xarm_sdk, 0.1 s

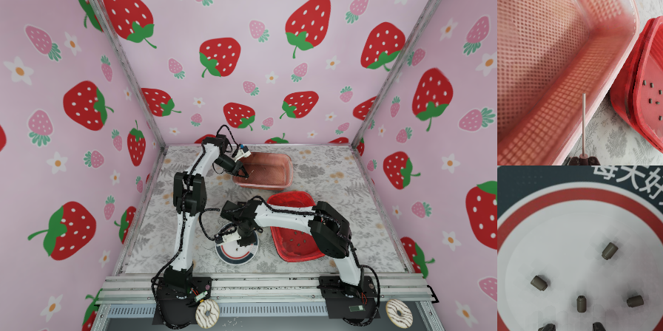R 165 95 37, -5 19 -98, 95 30 1, 22. L 435 73 120, -15 -75 -65, -61 -44 65, 4. Camera -124 63 878, 63 0 -77, -1 -100 0
right.set_servo_cartesian([165.3, 95.0, 37.2, 179.4, -11.5, 107.8])
right.set_gripper_position(206)
left.set_servo_cartesian([434.7, 72.7, 120.0, 134.7, -22.9, -32.6])
left.set_gripper_position(41)

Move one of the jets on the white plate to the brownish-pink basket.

right.set_servo_cartesian([166.0, 95.9, 25.3, 178.3, -11.5, 108.8])
right.set_gripper_position(204)
left.set_servo_cartesian([434.8, 72.6, 120.1, 134.6, -23.0, -32.6])
left.set_gripper_position(0)
